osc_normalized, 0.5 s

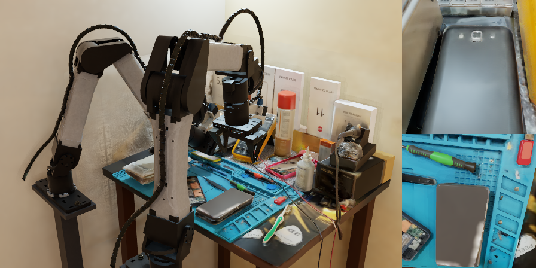R 308 -120 151, 14 3 -99, 17 -98 0, 85. L 458 144 43, 82 17 -55, 15 -99 -7, 69. Camera -397 -781 592, 61 70 -38, 75 -66 0

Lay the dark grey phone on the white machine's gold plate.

[0.000, 0.000, 0.000, 0.000, 0.000, 0.000, -0.81, -0.081, 0.165, 0.398, -0.010, 0.025, -0.064, -0.24]
